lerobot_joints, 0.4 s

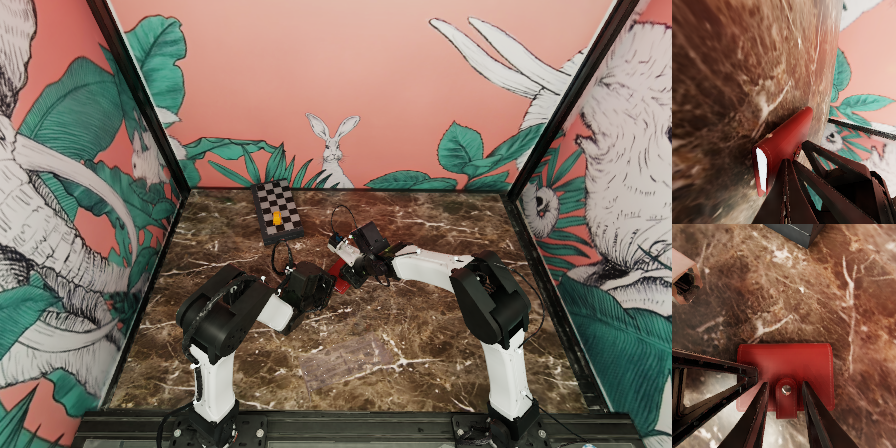R joints 37 121 81 -17 -9 -12, 396 24 32, 34 44 -83, 78 -63 -1, 35. L joints -31 109 37 41 4 -89, 374 61 28, 69 -50 -52, 43 -29 85, 0. Camera -124 67 878, 64 -1 -77, 0 -100 2
{"right_j1.pos": 37.5, "right_j2.pos": 121.1, "right_j3.pos": 81.0, "right_j4.pos": -16.8, "right_j5.pos": -8.6, "right_j6.pos": -12.1, "right_grip.pos": 38, "left_j1.pos": -31.3, "left_j2.pos": 109.5, "left_j3.pos": 37.4, "left_j4.pos": 41.0, "left_j5.pos": 3.6, "left_j6.pos": -88.6, "left_grip.pos": 0}

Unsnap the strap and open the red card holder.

{"right_j1.pos": 37.5, "right_j2.pos": 121.2, "right_j3.pos": 80.3, "right_j4.pos": -16.9, "right_j5.pos": -8.2, "right_j6.pos": -12.3, "right_grip.pos": 31, "left_j1.pos": -31.4, "left_j2.pos": 109.6, "left_j3.pos": 37.4, "left_j4.pos": 41.1, "left_j5.pos": 3.5, "left_j6.pos": -88.6, "left_grip.pos": 0}
